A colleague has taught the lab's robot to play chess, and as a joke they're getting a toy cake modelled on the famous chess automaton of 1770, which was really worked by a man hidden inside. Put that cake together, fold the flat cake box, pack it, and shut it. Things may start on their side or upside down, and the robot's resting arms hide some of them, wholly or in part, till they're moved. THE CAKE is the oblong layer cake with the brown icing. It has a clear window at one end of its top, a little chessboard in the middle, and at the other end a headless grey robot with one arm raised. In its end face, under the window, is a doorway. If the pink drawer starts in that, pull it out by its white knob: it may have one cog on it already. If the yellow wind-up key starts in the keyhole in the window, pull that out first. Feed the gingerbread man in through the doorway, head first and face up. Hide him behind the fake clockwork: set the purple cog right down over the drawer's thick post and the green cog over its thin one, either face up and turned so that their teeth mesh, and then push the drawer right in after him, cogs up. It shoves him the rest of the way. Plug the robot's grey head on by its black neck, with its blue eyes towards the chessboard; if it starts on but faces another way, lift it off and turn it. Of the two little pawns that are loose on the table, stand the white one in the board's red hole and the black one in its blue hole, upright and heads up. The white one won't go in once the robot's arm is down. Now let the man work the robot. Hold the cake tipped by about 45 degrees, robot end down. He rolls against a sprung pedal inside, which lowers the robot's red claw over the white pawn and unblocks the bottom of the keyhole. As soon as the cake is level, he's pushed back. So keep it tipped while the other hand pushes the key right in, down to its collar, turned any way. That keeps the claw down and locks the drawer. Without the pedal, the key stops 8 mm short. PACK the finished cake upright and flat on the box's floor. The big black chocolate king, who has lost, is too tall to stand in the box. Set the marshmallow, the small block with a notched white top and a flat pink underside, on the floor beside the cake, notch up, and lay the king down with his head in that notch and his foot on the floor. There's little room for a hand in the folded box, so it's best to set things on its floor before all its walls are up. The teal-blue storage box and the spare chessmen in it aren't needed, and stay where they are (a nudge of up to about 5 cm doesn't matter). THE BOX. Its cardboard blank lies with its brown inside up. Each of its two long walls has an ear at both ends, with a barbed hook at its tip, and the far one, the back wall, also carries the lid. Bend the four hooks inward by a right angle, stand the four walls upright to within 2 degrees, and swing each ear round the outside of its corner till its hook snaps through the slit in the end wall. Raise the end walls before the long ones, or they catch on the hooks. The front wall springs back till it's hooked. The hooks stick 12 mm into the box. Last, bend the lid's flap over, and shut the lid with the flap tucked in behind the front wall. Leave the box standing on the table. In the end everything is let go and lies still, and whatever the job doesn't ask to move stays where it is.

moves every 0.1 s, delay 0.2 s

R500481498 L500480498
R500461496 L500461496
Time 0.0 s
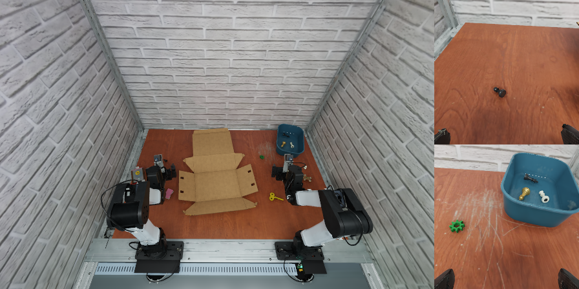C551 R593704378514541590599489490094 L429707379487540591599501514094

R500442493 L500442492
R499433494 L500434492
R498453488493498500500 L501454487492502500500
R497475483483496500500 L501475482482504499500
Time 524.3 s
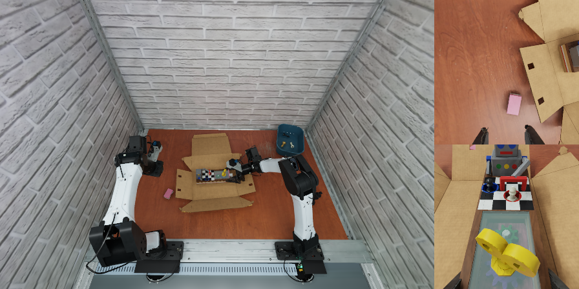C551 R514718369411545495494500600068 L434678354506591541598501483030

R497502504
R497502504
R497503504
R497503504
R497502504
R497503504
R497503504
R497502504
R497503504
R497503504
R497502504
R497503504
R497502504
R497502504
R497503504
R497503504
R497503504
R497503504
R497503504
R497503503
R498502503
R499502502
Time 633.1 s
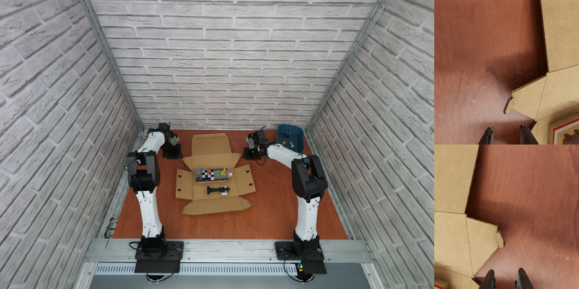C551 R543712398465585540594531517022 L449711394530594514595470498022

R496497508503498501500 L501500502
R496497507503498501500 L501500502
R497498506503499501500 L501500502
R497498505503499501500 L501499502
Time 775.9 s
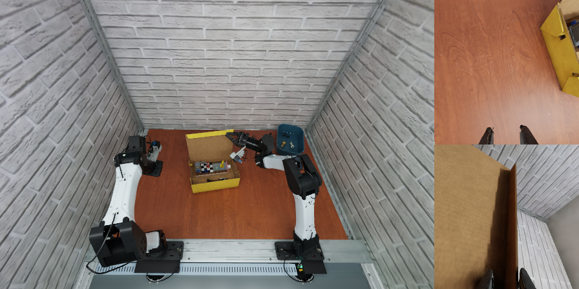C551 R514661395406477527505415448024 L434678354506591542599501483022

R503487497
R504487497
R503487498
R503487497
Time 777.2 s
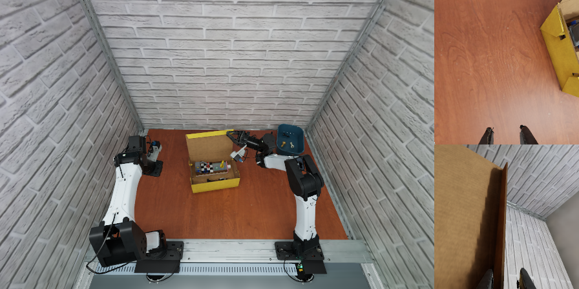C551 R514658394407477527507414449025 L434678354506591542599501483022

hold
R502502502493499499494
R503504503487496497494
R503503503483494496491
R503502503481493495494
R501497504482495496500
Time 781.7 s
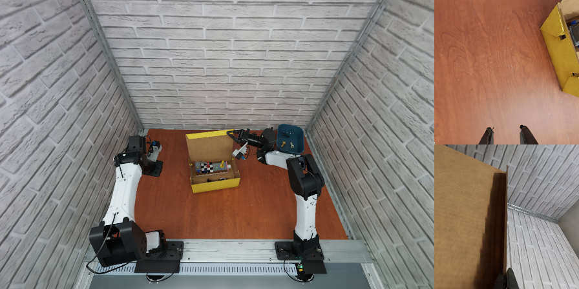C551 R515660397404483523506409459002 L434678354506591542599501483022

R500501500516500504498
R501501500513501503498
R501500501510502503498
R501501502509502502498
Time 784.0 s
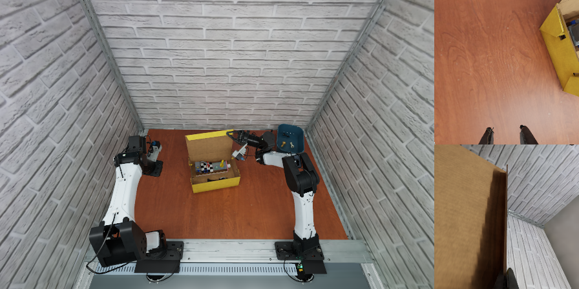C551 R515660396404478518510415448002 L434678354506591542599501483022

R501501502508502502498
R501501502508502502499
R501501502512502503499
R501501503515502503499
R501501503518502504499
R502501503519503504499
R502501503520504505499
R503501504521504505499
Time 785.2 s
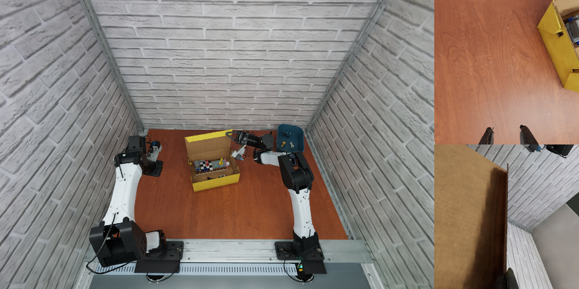C551 R514661396404473512514423438002 L434678354506591542599501483022

R504499504512506503499
R504499505512506503499
R504500505512506503499
R504500505512506503499
R504499505512506503499
R504499505512506503499
R504499504512506503499
R504499504512506503498
R504500505512506503499
R504499504512506503499
R504499505512506503499
R504499505512506503499
R504499505512506503499
R504500504512506503498
R504500504512506503499
R504499504511506503499
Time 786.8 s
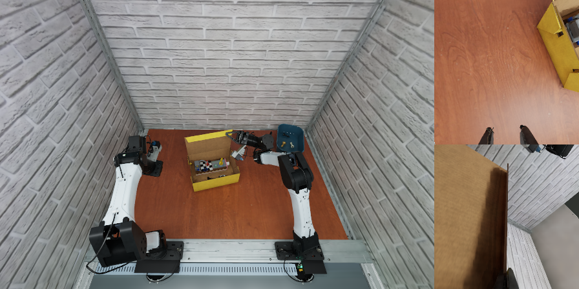C551 R514661396404473511514424437002 L434678354506591542599501483022

R504499505511506503499
R504499505510506503499
R504499505510506503498
R504499505510506503499
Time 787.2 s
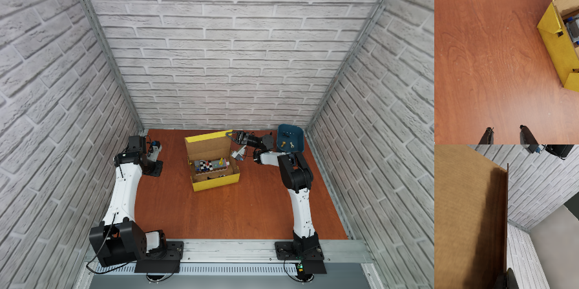C551 R514661396404473511514424436002 L434678354506591542599501483022

R504499505510506503499
R503499504507505502498
R502499503503504501499
R502499502500503500499
R501499501497502499499
R501499500494501498499
R500499499491500498498
R500500499492500498498
R501500499493500498498
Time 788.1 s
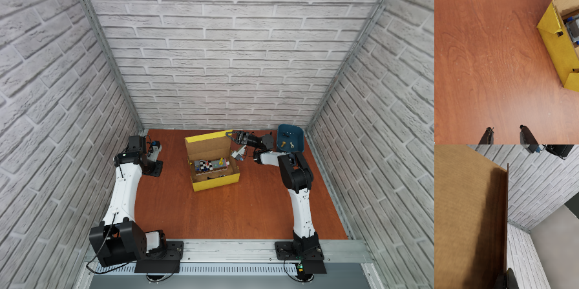C551 R514661396404473512514423437002 L434678354506591542599501483022

R501499499495501499514
R502498497495501499508
R502497496496501499512
R501500497494500499505
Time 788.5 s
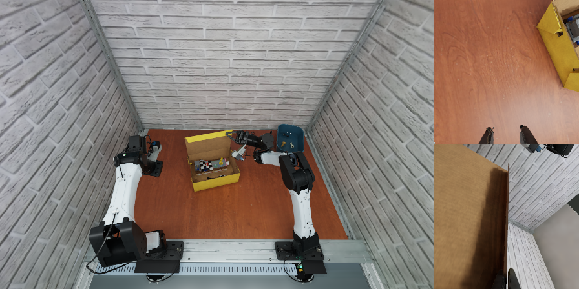C551 R514660396404474512513422439008 L434678354506591542599501483022

R501500497494500500512
R501501497493500500509
R501501497493500500505
R501503498493500500500
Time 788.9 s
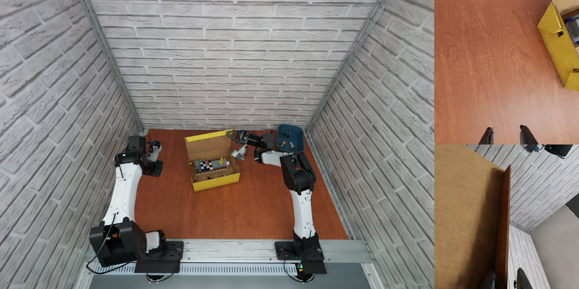C551 R514658395404474512513423437022 L434678354506591542599501483022

R501504499492500500500
R501504499492500500500
R501504499492500500500
R501504499492500500500
R501504499493500500500
R500503500493500500500
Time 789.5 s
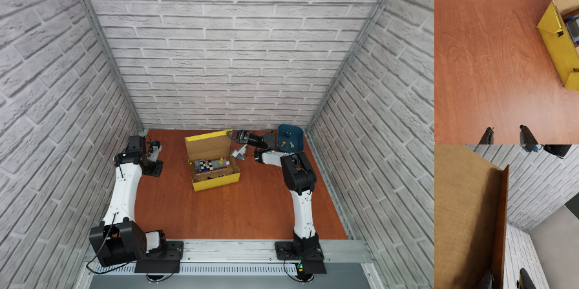C551 R514658395404474512513423437025 L434678354506591542599501483022

R500503501495500500500
R500503501495500499500
R500504501495500499500
R499504501495500499500
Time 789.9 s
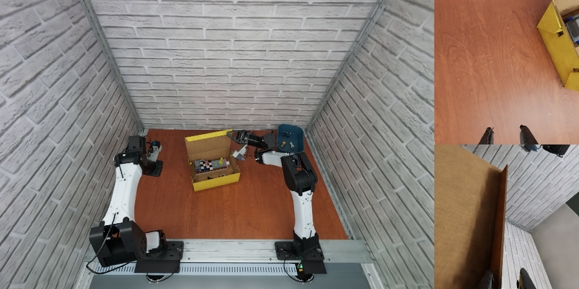C551 R514658394404474512513422439025 L434678354506591542599501483022

R499504501496500500500
R500504501496500500500
R500504501497500500500
R500504501497500500500
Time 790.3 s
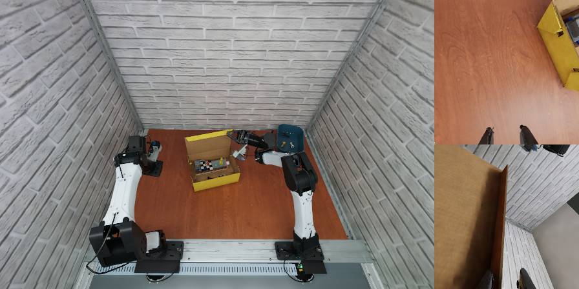C551 R514658394404475513513421440025 L434678354506591542599501483022

R500504501497500500500
R499504501497500500500
R500504501497500500500
R500504501497500500500
R499504500497500500500
R499504500497500500500
R499504500
R499503500
R499503500
R499502500
R500502500
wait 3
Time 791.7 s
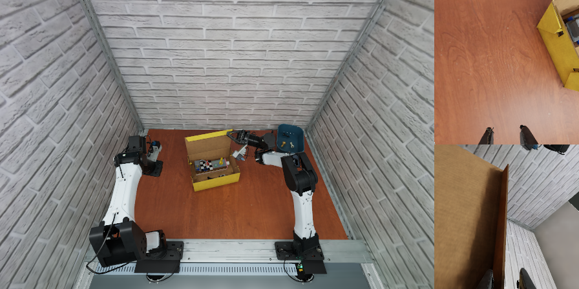C551 R514659395404475514513420441025 L434678354506591542599501483022

hold
R501506493
R503511486
R507512481
R510508480
R519502484502500501500
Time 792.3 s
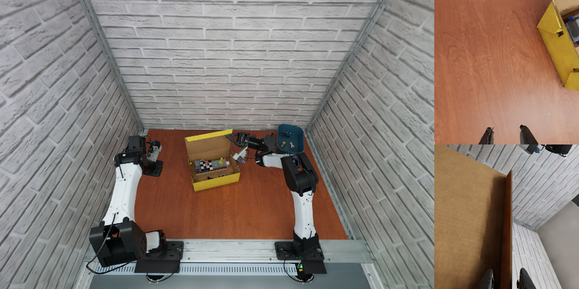C551 R515663392404477515512417445025 L434678354506591542599501483022

R527500488501501501500
R528498490493502502500
R523497489486503503500
R516497487481503504500 L509496493501505505514
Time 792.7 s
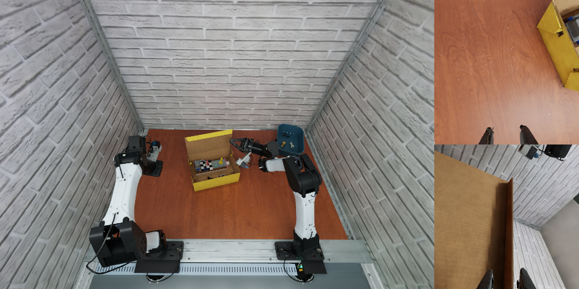C551 R521666388404477518511415448025 L434678354506591542599501483022

R514496489478504504500 L518492486502510510514
R515499493476505504500 L527489488504515515521
R515503496473506504500 L528489491504516518515
R517506498472507504500 L528491500503515520523
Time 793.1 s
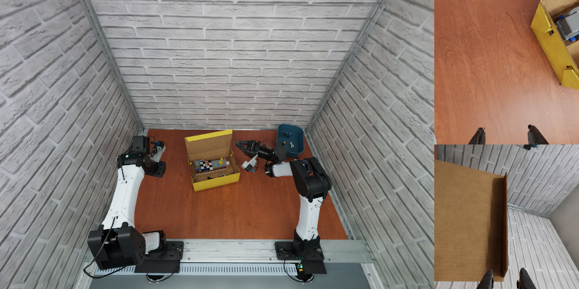C551 R527665383406478526512408464025 L439676353505590544597506476039

R518508498471508505500 L527492506503514521516
R518508498471508505500 L526488513504514521522
R517508498471508505500 L526485519506513521515
R517508498472509505500 L526485522506513521512
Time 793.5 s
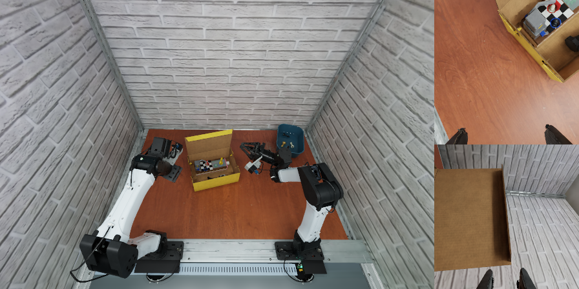C551 R532665380409482538514402488025 L452673351501588547587523456068

R517510498472509505500 L527485523506513522505
R512511499478506503500 L516488519505508517500
R512512500478506503500 L516488520505508517500
R512513499477507503500 L518488521505509517500
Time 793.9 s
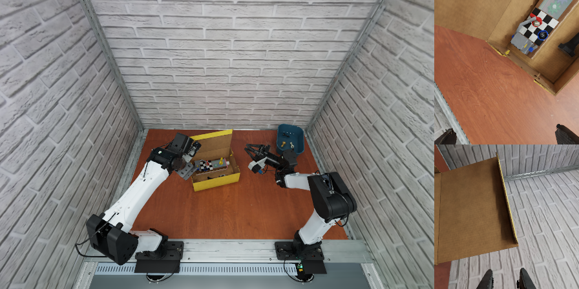C551 R538665378414489550520403512025 L466668357494585553570541442083

R511512498480506503500 L517488520505508515500
R511510497480506503500 L521489522505510515500
R512512497479506504500 L521489524505511517500
R511513497480506503500 L521488524505510515500
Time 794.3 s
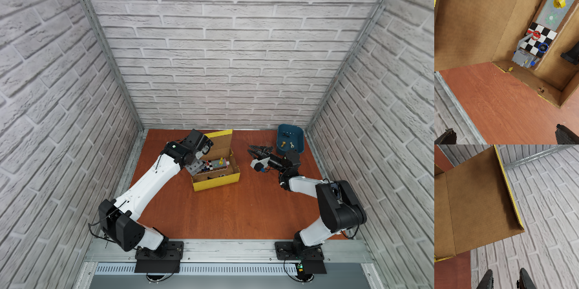C551 R541666377418495557524406526025 L472666362490582556559551437083

R511512496480506503500 L523490526505510516500
R512512496480507504500 L523490528505510516500
R512513496480506504500 L524489528505510516500
R513513495478507504500 L524490530504510515500
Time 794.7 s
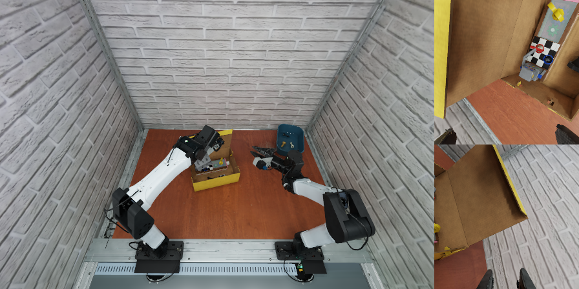C551 R545666375422502563529413539025 L481663368487578561544560433083

R514513494476508504500 L523491532504510516500
R510512495480507503500 L516493526503507513500
R512512494479508504500 L514496525503506512500
R513513494477509504500 L513497525502506511500
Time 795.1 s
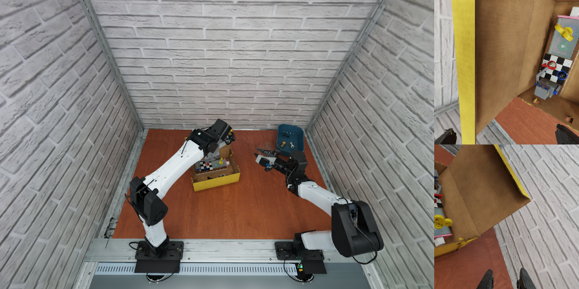C551 R549668373428511568537422552025 L490660377486574566529567432083

R516512493475511505500 L509497520502504509500
R517508492475512506500 L504501512501502507500
R518505493475513506500 L498503504500501506500
R518505493475514506500 L498502503500500504500
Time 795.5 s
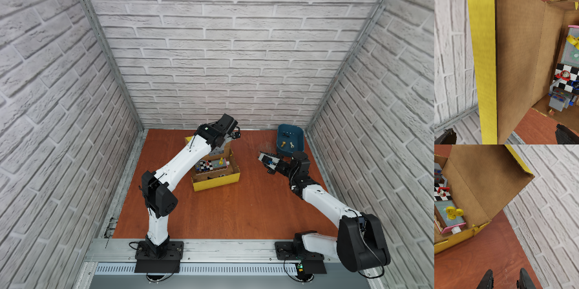C551 R554671371435524572546436562025 L495658384486571569520570432083

R518506493475515505500 L498502504501499504500
R517507492474515505500 L498502504501499503500
R518507491474516505500 L499502504501499503500
R519507490475516505500 L499502504
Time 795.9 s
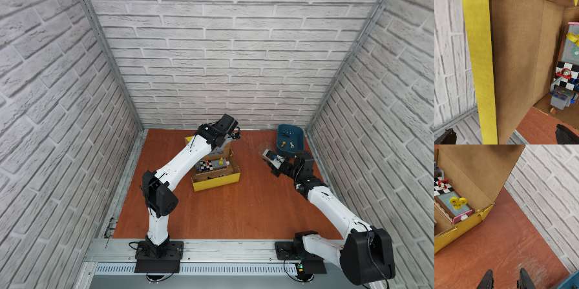C551 R560672368447540575560456567025 L495658384485571569518570431083

R519507489476517504500 L499502504
R519506489476517504500 L499502504
R519505489477517504500 L499502504
R519505488477518504500 L499502504
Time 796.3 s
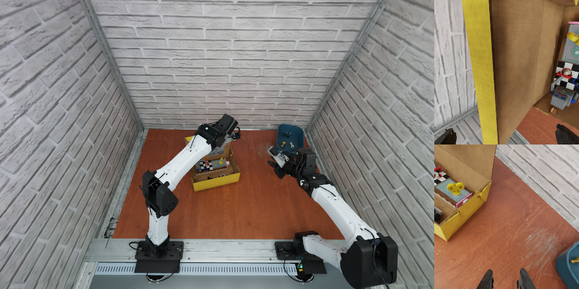C551 R565674365457554572571471564025 L495658384485571569518570431083

R519507488477518503500 L499502504
R519508488477519502500 L499502503
R520509489477519502500 L500502503
R520510488477520501500 L501501502
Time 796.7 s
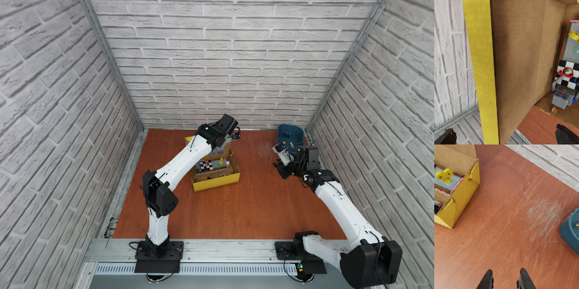C551 R572674361469567567583485554025 L495658384484571569517571431083

R519509488478519501500
R516508489481517500500
R513507491484514500500 L501500502
R508506494489509501500
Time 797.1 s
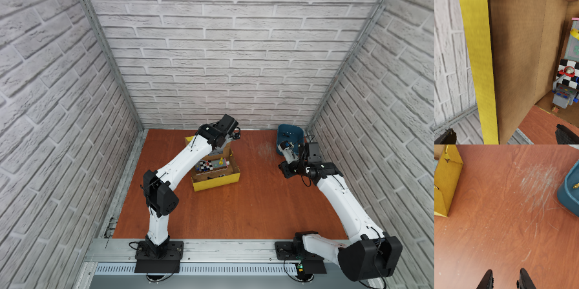C551 R578675358482580557592494538025 L494659384483570569517571432083

R506504496491508501500
R506502498492507501500
R506501500492507500500
R506501500491508500500
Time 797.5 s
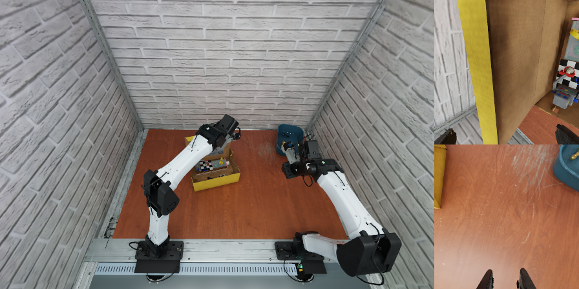C551 R581677355488586550596497528025 L495659385483570569516571431083

R506502499491508500500
R503502500493505501500
R501501501496503501500
R499501502497501501500
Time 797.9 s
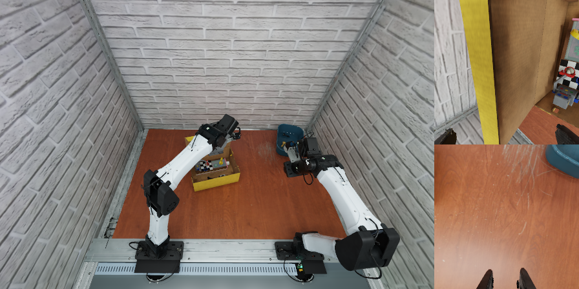C551 R584677354493589544598497520025 L495659385483570569516571432083

R498499504
R497499504
R497499505
R496499506
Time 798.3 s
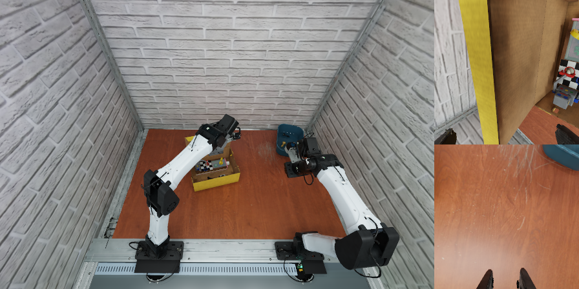C551 R585678353495591542598497517025 L495659385483570569516571432083

R496499506
R496499506
R496499506
R496499506
R496499505
R497500502
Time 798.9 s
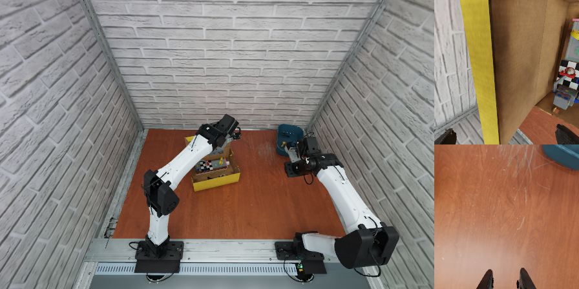C551 R585677354495591542599497517025 L495659385483570569517571432083

R498499501
R498499500
R498499500
R498499500
R498499500
R498499500
R498499501
hold
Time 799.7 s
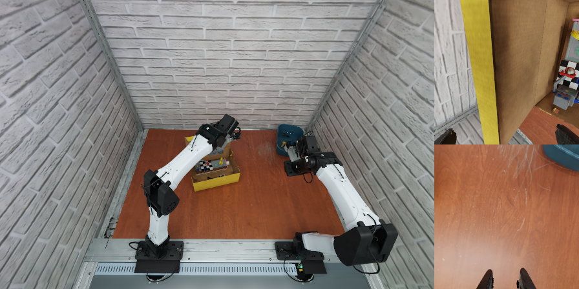C551 R584677354495591541598498517025 L495659385483570569517571432083

hold
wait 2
L498506505
L496512510
L496518514
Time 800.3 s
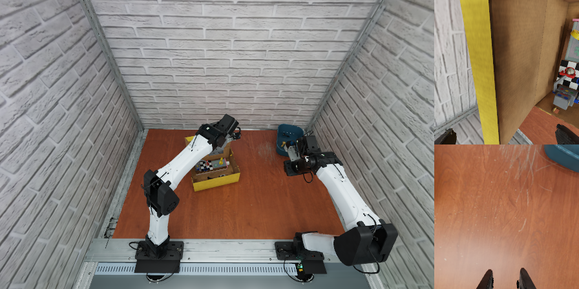C551 R584677354494591541598498518025 L495659385483570569517571432083

L493525516
L494527517
L496527516
L501530507
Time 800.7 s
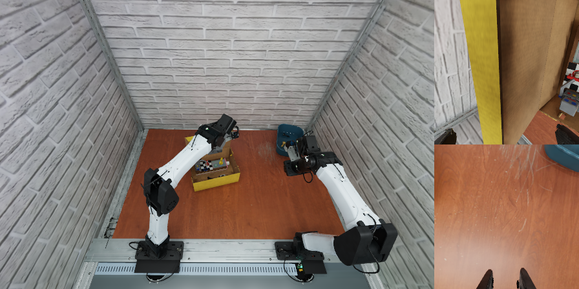C551 R584677354494591541598499518025 L493662389482569570517572433083

L504532497
L508530484498502499500
L509518475
L511513464498501497500
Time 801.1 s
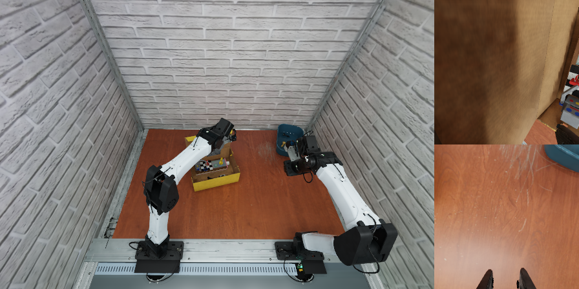C551 R584677354494591541598498518025 L491671392480569569516572433084

L512515456496502498500
L512519454495502498500
L512522454495502498500
L512525455495502497500
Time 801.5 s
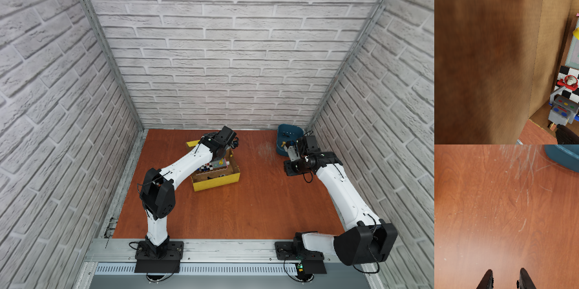C551 R584677354494591541598498518025 L493674385479567572517574435084

L511527457495502498500
L511530458495502498500
L510531460495501498500
L509533462495502498500
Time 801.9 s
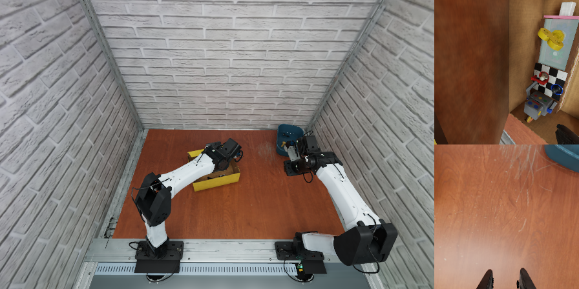C551 R584677354494591541598498518025 L496679375480566572516575436084

L508533465495502498500
L506527471495502497500
L505524475495501497500
L504524477494502497500
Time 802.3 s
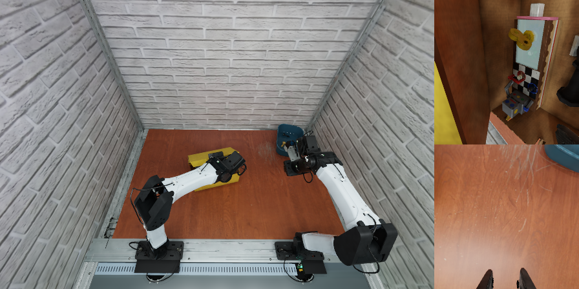C551 R584677354494591541598498518025 L499686367479566572516575436084

L504525476493502498500
L503523477492503498500
L503521479492503498500
L503522478492503499500
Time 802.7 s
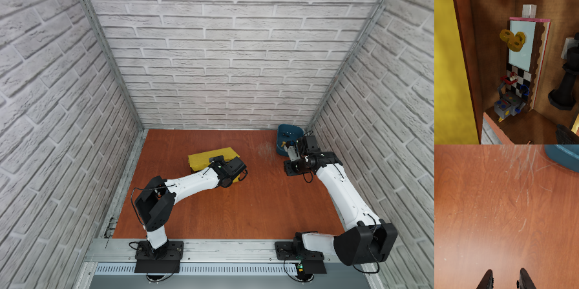C551 R584677354494591541598498518025 L500689365479565574518576438084

L503524478492503499500
L503525477491504499500
L503526477491504499500
L502525478491504499500
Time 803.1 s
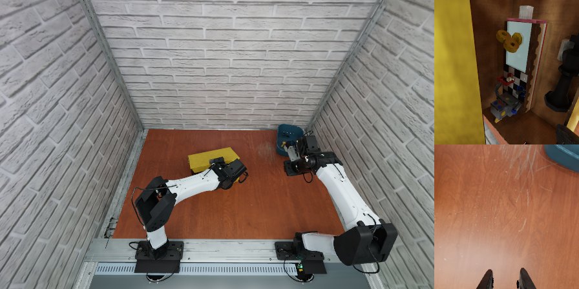C551 R584677354494591541598498518025 L500691364480564574519577439084

L502522479491503500500
L502519481491503500500
L501518481491503500500
L501518481491504500500
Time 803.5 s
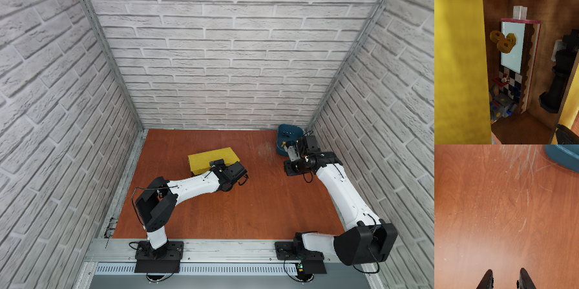C551 R584677354494591541598498518025 L500693363480564574519577439084

L501518481491504500500
L501518481491504500500
L501518481491504500500
L501518481491504500500
L501516483491503500500
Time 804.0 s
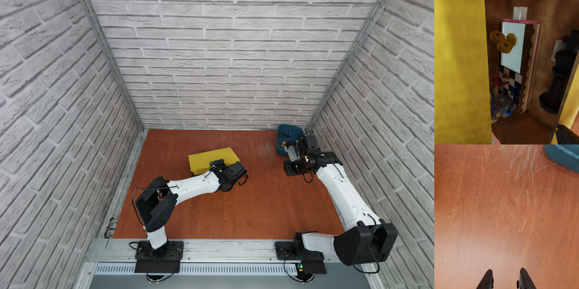C551 R584677354494591541598498518025 L500693362480564574519577439084

L500510488493502499500
L500506492495501499500
L500505493495501499500
L500505493495501500500
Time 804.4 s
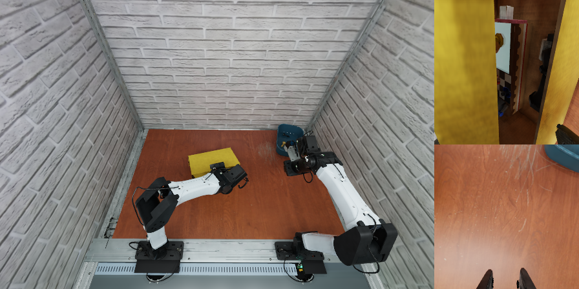C551 R584677354494591541598498518025 L501696360481566572518575436084

L499500495497501500500
L499495498498501500500
L499491500498500499495
L499486502497500499495
L498480502492501498484
L497476502488501497484
L496474502485501496484
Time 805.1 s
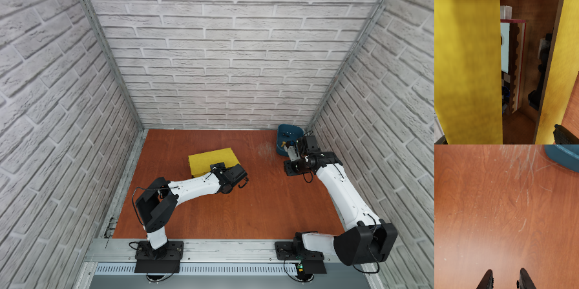C551 R584677354494591541598498518025 L501695359482568571518573434077

L494474502484502497484
L492480504489501499484
L491487504494500501484
L492494504498500503490
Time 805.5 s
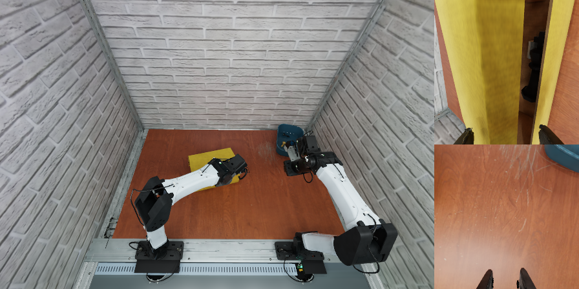C551 R584677354494591541598498518025 L503689358488580559520560423051

L494494507
L495492511503499502500
L496491512504499501500
L496491512504499501500
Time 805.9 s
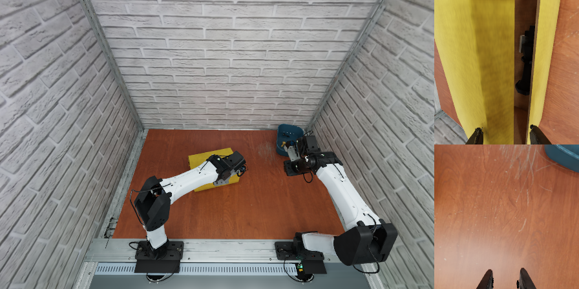C551 R584677354494591541598498518025 L501689356488584553519555418039

L496491512504499501500
L496491512504498501500
L496491512504498501500
L497491511504498501500
L497492511504498501500
L497492511504498501500
